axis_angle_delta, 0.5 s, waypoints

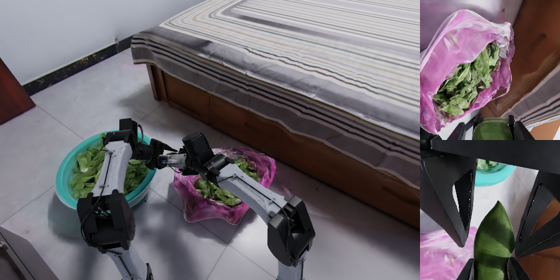R 403 137 236, 58 55 -60, 73 -4 68, 33. L 403 167 239, 31 -74 -60, 71 -25 66, 46. Camera -88 12 890, 67 2 -75, 2 -100 0

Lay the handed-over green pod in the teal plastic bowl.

right position: 0.0 0.0 0.0; gripper: 3.1
left position: 0.0 -0.1 0.5; rotation: 0.04 -0.80 0.60 0.7; gripper: 4.7
